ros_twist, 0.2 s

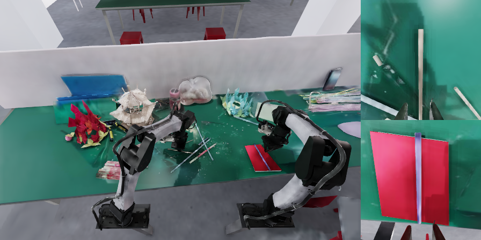R 282 -378 86, -7 -1 -100, 23 -97 0, 19. L 321 68 39, -2 0 -100, 97 -24 -2, 21. Camera -117 60 825, 63 1 -78, 0 -100 -1

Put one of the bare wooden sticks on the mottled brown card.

right_twist: {linear: {x: 0.000, y: 0.000, z: 0.000}, angular: {x: 0.00, y: 0.00, z: 0.00}}
right_gripper: {position: 0.019}
left_twist: {linear: {x: 0.002, y: -0.007, z: -0.061}, angular: {x: -0.01, y: -0.01, z: 0.00}}
left_gripper: {position: 0.021}
